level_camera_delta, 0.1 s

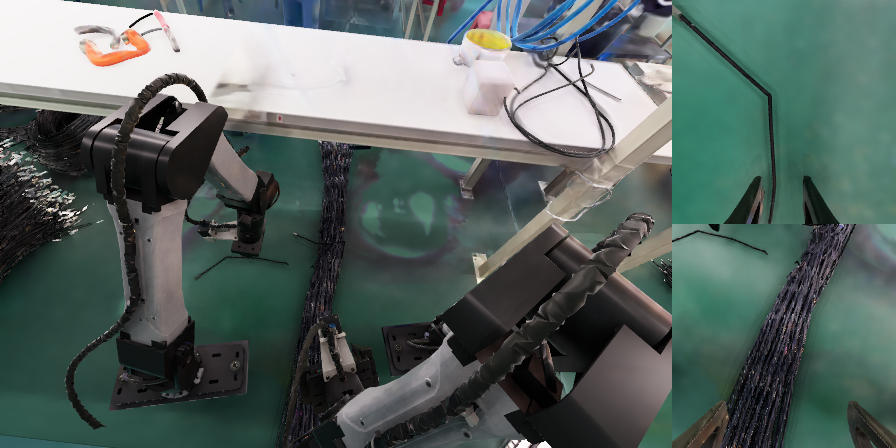R 25 576 82, -18 77 61, 96 1 27, 86. L -190 679 351, -23 97 2, 5 -1 100, 30. Camera 714, 5 84 54, 100 -6 0

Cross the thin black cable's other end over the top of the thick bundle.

R500500500500500500500 L498501496498500500501
